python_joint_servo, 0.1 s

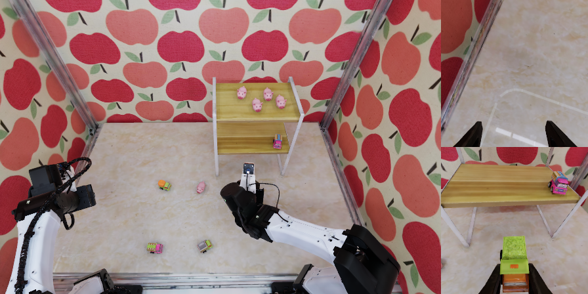R joints 48 78 40 -2 52 29, 321 -145 167, 90 -17 -40, -16 -98 7, 29. L joints 23 61 53 -48 3 2, 260 406 177, 53 17 -83, 33 -95 1, 69. Camera -110 -40 890, 63 -1 -78, -2 -100 0
right.servo_j([0.835, 1.354, 0.703, -0.036, 0.899, 0.506])
right.gripper.move(0.029)
left.servo_j([0.403, 1.065, 0.925, -0.843, 0.046, 0.039])
left.gripper.move(0.069)

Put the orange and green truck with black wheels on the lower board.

right.servo_j([0.673, 1.189, 0.661, 0.051, 0.670, 0.311])
right.gripper.move(0.025)
